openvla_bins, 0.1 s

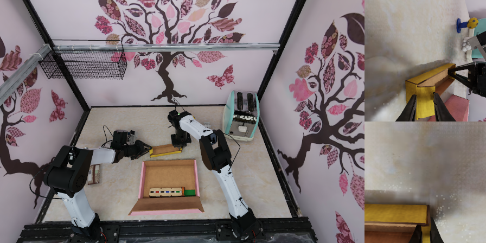R -10 146 1017, -5 66 75, 98 -11 16, 8. L -184 150 980, 67 5 74, 62 -59 -52, 24. Camera 879, 0 -65 -76

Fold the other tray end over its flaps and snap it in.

128 128 128 128 128 128 0 128 128 128 128 129 127 61
